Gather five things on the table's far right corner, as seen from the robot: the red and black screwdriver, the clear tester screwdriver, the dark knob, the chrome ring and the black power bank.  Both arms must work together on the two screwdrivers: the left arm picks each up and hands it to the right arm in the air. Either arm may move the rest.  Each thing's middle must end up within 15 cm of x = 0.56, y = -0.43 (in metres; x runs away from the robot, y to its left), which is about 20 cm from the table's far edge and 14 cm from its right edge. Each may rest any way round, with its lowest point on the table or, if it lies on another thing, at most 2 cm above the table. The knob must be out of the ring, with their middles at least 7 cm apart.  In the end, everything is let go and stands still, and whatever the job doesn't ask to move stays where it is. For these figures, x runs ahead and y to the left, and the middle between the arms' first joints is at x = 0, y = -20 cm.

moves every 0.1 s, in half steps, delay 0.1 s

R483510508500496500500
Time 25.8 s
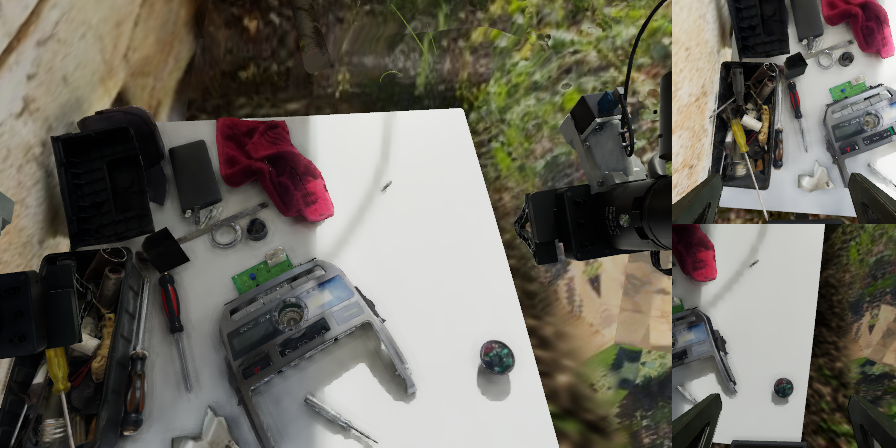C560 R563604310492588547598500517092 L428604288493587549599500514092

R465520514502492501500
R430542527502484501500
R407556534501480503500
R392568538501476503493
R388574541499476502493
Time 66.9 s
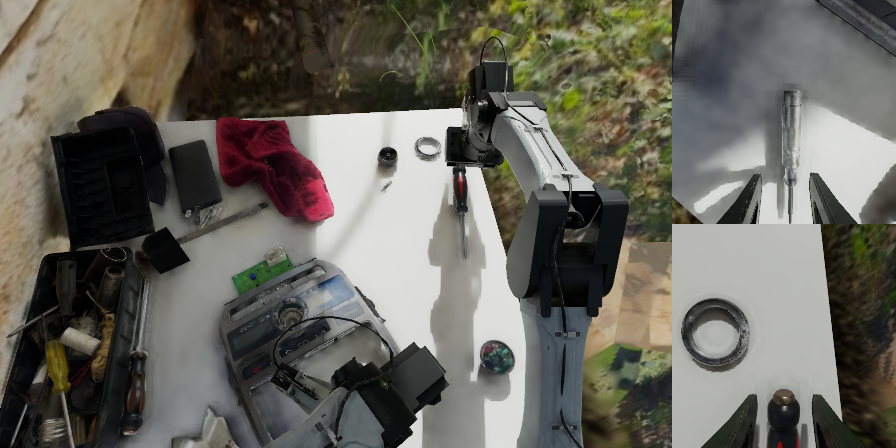C560 R565673385502592539600500494043 L502676266484598510551500586036

R433374445505480527512 L499516506
R418410444500474533509 L499510506
R421460452495474531507 L501506507
R429488458492478527500 L501506507
R449490472496484518500 L501506507
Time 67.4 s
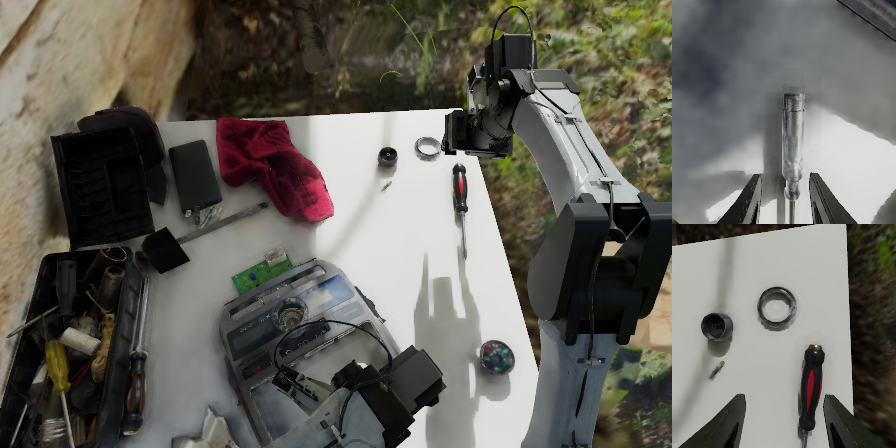C560 R557656377486591540599514502058 L502679266484598509551500586036

R466480482499490511500 L501506507
R476470491503492508500 L500504504
R479468493504494506500 L500502504
R481466493505494504500
R481468493505496504500
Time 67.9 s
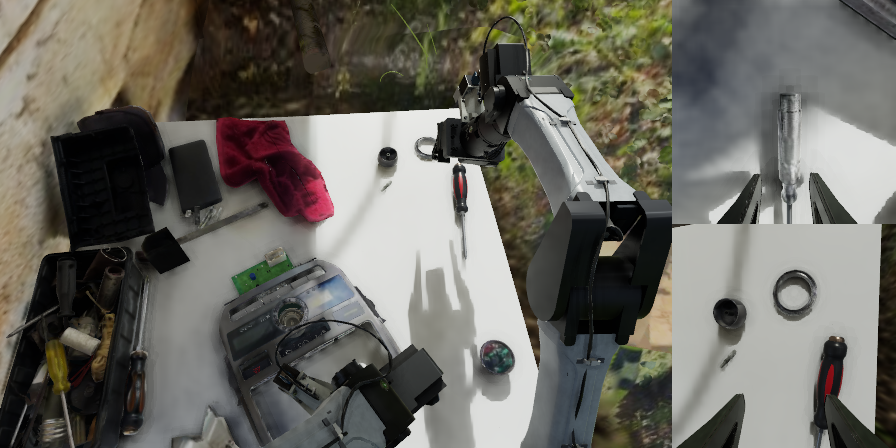C560 R554658374480591537598519505059 L502679267484598509551500586036

R485472495505496504500
R490484498
R497500497
R499508497
R501508498
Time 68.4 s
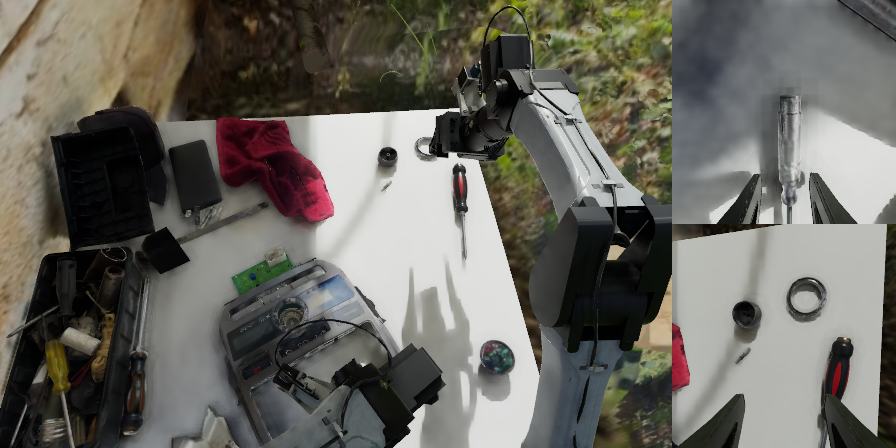C560 R552653374477589539597521508059 L502680267484598509551500586036

R501508498
R500506500
R502504501
R502504501
R502504501
hold
R502504501
L498502504
L497506507
L497504507
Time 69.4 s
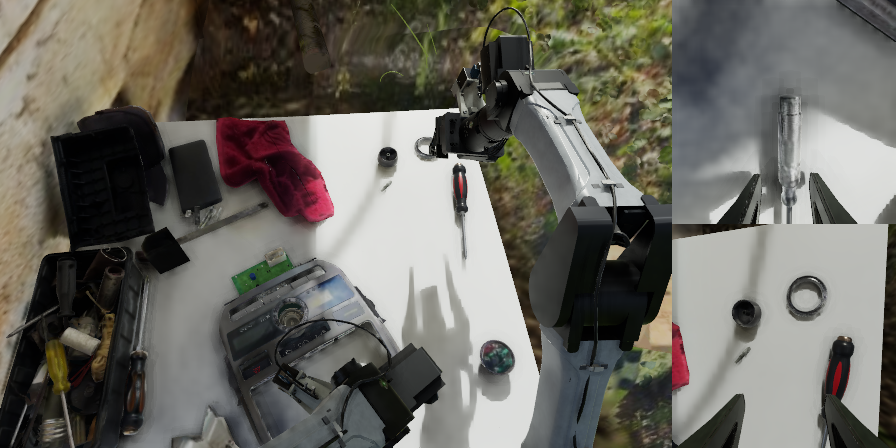C560 R552653374477590538597521508059 L502680267484598510551500586036

L495504502
L498502499499502502465
L498500499499502502465
L498500499500502500488
L500500500500502500488
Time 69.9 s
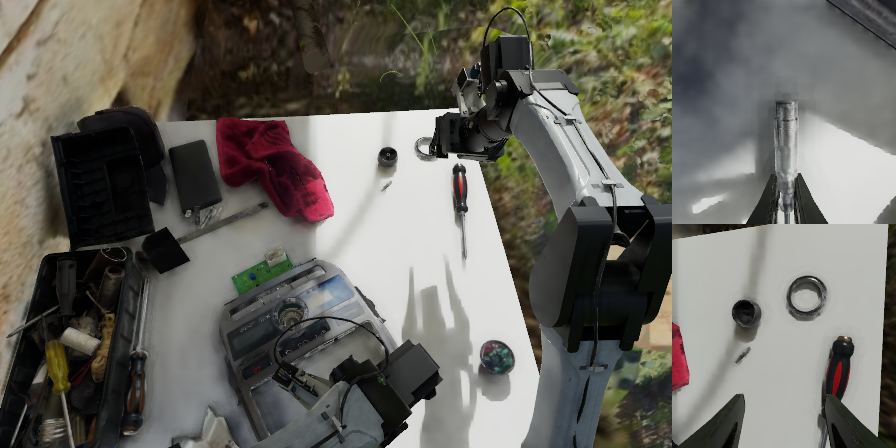C560 R552653374477590538597521508059 L502680268484598509551500586013

L498500499500502500488
hold
hold
hold
hold
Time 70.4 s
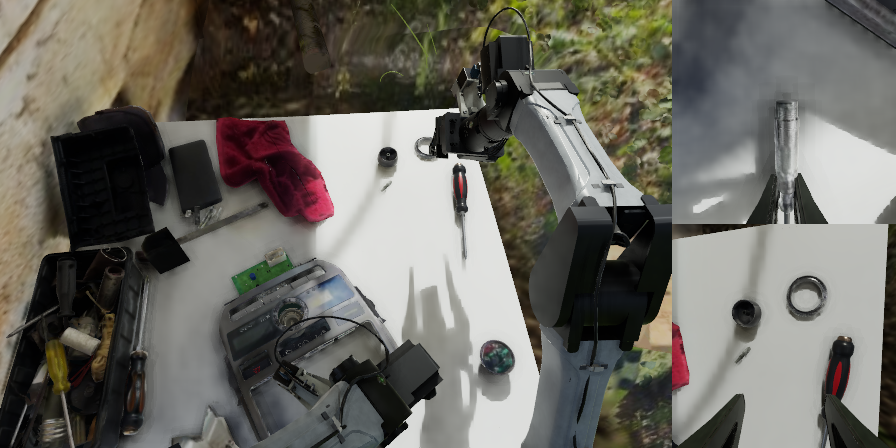C560 R552653374477590538597521508059 L502680268484598509552500586013

L521486516505500494490
L544470534510500487490
L536444528510500489490
L521422516505500494490
L497388503501502498490
L494356508505504494490
L507362561519516473490
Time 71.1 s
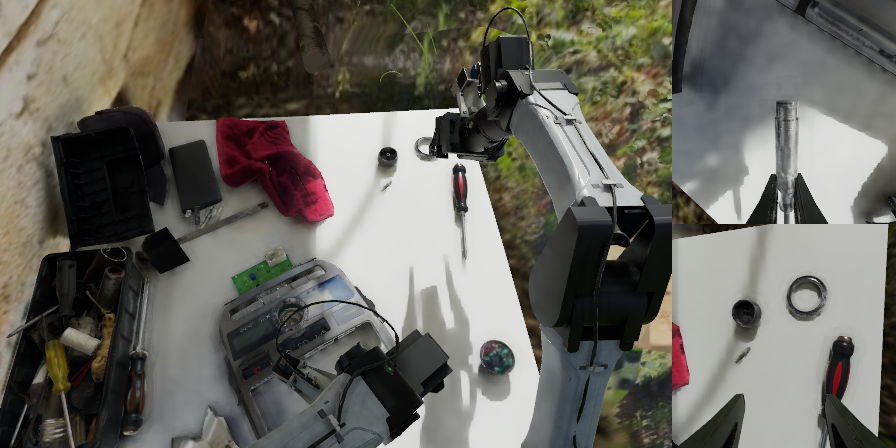C560 R552653374477590538597521508059 L502670268481598507552503585013

L513390605530528459490
L509430632534540454490
L513452634534552454490
R485494491497496507500 L512466627533560458490
R469486481493494515500 L510480612532562460490
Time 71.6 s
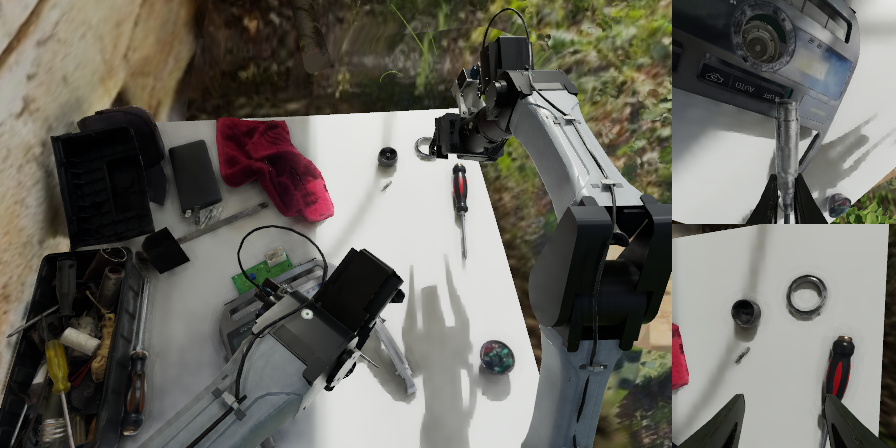C560 R552654373477590538597521508059 L502653294512594531559468575013

R439470465489486533500 L515484611530564459490
R413452455487480547500 L521492607528566458490
R386434447486476559500 L527498603526566457490
R369420444488474569500 L535486606530566454490
R361412438486472573500 L540466595532558455490
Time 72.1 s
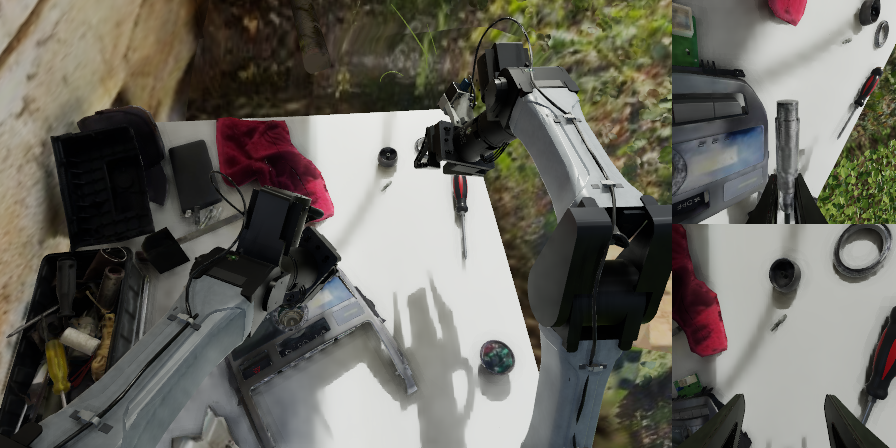C560 R541652363456587521590542510059 L500655322546579542564438546013

R362408432485472575500 L540456585532552460490
R359418437489474572500 L538456555524542467490
R360434442489476567500 L534458540520534472490
R372474452491484549500 L527462522514524480490
R387500468494492532500 L523464513511516485490
